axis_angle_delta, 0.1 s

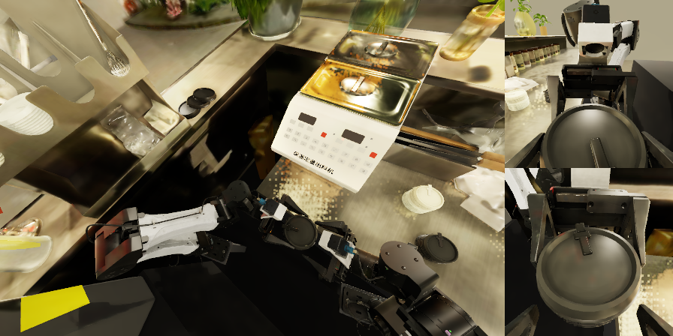R 124 -66 218, 19 89 -41, 98 -21 -1, 94. L 135 -17 243, -20 -98 -1, -98 20 2, 90. Camera 68 12 728, 39 27 -88, 31 -94 -15

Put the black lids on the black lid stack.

right position: 1.0 1.9 0.5; rotation: 0.46 -0.54 -0.70 1.6; gripper: 9.5
left position: 0.0 0.0 0.0; gripper: 8.6
